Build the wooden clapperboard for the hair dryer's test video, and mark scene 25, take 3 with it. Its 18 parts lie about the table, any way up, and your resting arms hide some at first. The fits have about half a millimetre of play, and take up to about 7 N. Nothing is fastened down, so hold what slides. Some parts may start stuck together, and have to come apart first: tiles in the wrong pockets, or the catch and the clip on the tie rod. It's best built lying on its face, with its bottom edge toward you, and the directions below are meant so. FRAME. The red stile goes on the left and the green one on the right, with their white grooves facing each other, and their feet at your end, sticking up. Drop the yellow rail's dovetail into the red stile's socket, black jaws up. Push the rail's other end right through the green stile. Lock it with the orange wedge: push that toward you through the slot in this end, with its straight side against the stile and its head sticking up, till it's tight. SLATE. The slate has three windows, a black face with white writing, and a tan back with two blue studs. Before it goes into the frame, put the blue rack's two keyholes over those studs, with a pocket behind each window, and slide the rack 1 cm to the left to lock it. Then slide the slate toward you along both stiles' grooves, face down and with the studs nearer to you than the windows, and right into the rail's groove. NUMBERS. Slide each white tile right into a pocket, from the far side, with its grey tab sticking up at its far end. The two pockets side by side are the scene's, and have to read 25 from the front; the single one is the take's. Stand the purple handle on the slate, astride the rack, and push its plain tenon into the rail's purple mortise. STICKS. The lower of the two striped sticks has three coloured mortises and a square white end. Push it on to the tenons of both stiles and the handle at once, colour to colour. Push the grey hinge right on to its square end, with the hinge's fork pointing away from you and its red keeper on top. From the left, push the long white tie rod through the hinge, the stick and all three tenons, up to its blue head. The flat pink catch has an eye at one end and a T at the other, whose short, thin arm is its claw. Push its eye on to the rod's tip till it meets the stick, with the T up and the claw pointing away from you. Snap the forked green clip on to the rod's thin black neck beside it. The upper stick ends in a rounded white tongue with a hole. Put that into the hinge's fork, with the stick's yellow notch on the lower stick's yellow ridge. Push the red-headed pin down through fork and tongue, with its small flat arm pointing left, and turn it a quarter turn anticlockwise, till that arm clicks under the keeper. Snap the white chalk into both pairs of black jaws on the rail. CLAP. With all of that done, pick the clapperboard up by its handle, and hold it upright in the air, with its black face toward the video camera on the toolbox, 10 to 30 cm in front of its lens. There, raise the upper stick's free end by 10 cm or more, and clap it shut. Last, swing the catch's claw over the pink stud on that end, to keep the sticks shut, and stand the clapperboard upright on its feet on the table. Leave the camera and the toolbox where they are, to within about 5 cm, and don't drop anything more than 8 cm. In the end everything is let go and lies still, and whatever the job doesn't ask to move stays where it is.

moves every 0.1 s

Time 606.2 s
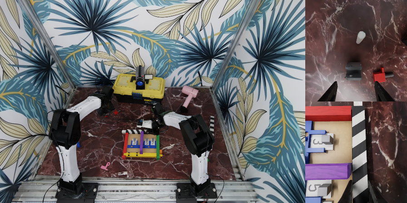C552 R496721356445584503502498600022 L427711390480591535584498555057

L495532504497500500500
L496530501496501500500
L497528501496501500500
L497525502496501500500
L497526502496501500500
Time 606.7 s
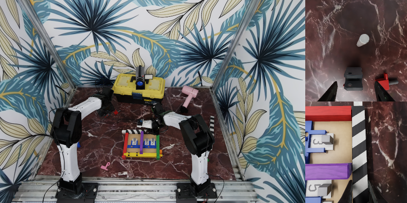C552 R496721356445584503502498600022 L426716391480592535583498555057

L497527502496501501500
L497526503497501500500
L497524503497501500500
L497521502497501500500
L497520500497502501500
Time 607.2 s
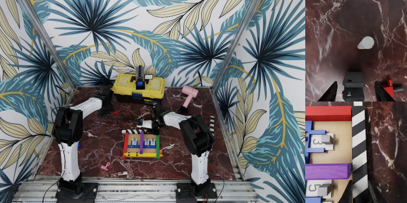C552 R496721356445584503502498600022 L425719392479592534583498556057

L498518499497502500500
L499518499496502500500
L498518497496501500462
L498518497496501501462
L498515497496501501480
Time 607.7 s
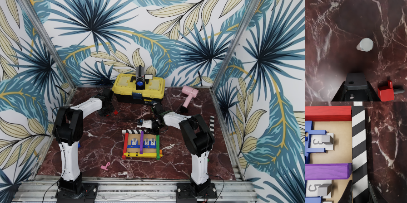C552 R496721356445584503502498600022 L425720393480592535584498555030

L499514497496501501490
L499514497497500500490
L499513496497500500490
L499513495496500500490
L499513495496500500490
L499513495496500500490
L499513495496500500490
L499513495496500500490
L499513495496500500490
L499513495496500500490
L499514495496500500490
L499513495496500500490
L499513495496500500490
L499513495496499500490
L499513495496499500490
L499513495496499500490
L499499494496499500490
L498485493496499500490
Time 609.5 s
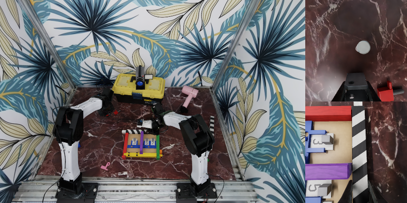C552 R496721356445584503502498600022 L425720393480592534584498554030

L498481478496494500490
L499478465497490499490
L500476462498488499490
L499475455499485500490
L501476457502484500490
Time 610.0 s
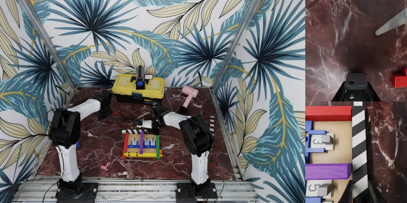C552 R496721356445584503502498600022 L424719381478594525578502563030

L501476453503483501490
L499475454505482501490
L497475456506481502490
L496476456506481502490
L496480459506482503490
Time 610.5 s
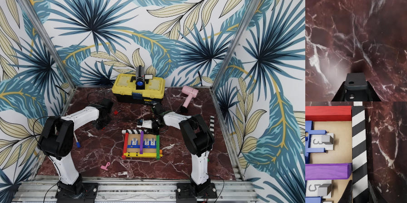C552 R496721356445584503502498600022 L424716363473594521565502576030

L495484463506484503490
L495486469505486503490
L495487475505488503490
L495486480505490502490
L496486486505493502490
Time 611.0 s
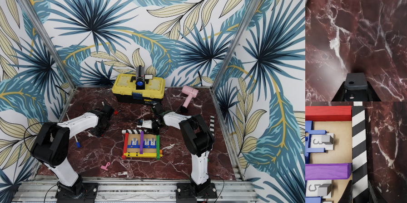C552 R496721356445584503502498600022 L423716352469593518555502583030

L496489491505495502490
L497492496504497502490
L498495497504497502490
L499496500505498502490
L499498500504498502490
